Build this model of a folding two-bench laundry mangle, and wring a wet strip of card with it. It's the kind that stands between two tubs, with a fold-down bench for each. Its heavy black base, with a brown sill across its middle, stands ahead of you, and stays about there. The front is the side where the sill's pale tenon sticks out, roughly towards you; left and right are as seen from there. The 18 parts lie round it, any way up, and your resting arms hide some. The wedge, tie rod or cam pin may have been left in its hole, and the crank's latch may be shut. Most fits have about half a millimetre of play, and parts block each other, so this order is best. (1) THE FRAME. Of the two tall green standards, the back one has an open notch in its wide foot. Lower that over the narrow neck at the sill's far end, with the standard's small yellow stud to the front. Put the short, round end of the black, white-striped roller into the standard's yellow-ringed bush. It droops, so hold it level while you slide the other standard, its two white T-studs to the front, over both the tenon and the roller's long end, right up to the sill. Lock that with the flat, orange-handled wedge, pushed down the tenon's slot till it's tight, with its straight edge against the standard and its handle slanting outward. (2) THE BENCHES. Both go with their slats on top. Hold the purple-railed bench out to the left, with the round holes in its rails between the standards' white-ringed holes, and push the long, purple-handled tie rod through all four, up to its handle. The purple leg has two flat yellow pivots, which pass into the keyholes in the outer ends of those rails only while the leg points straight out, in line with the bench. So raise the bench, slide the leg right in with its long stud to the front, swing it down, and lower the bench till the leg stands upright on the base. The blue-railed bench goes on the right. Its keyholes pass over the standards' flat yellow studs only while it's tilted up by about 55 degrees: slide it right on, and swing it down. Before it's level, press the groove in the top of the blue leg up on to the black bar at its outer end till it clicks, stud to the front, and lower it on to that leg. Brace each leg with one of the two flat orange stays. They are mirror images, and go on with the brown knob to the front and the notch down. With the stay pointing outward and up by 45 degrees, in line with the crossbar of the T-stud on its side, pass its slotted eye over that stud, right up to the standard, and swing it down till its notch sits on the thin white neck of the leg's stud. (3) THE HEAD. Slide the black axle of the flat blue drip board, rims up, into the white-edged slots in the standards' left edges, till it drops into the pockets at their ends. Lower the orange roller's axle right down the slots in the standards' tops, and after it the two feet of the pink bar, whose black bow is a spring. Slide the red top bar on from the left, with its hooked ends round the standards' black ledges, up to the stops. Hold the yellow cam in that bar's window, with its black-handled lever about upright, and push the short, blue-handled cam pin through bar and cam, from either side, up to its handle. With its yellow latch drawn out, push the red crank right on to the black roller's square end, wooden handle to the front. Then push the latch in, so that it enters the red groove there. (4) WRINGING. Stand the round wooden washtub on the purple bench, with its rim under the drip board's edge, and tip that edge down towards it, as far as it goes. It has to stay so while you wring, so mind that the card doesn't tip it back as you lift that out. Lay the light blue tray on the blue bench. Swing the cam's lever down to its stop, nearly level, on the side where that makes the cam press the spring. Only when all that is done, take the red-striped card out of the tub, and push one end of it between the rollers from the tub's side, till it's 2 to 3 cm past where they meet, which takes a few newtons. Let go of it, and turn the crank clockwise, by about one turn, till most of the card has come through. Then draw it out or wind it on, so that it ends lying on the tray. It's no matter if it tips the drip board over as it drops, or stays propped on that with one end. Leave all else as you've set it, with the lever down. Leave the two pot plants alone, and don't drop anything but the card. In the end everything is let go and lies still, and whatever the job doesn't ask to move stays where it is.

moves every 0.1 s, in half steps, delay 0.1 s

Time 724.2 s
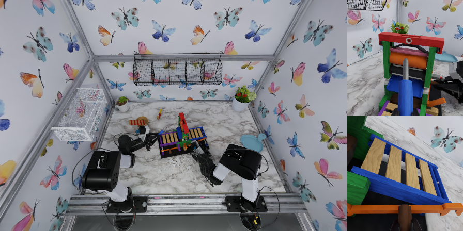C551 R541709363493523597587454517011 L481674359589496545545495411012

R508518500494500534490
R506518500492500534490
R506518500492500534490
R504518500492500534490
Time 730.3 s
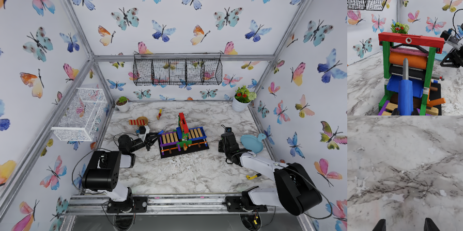C551 R584708362518570569598491483038 L481674359589496545545495411012

R559518475474522507500
R574520467470526509500
R576520460467530510500
R566522451465528512500
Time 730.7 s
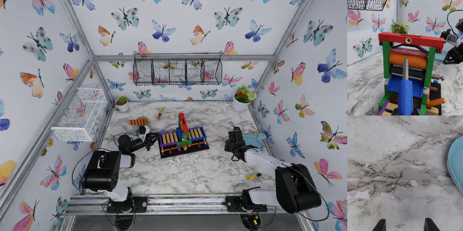C551 R595710359524579557596492472038 L481674359589496545545495411012

R561520447467528514500
R557516441467528516500
R553514436467530518500
R545510434469530521500
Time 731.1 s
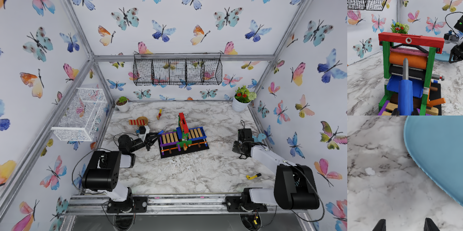C551 R606713352526588540590493457038 L481674359589496545545495411012

R539508432469530521500
R533506427469530523500
R529502427471530523500
R521498427473530525500
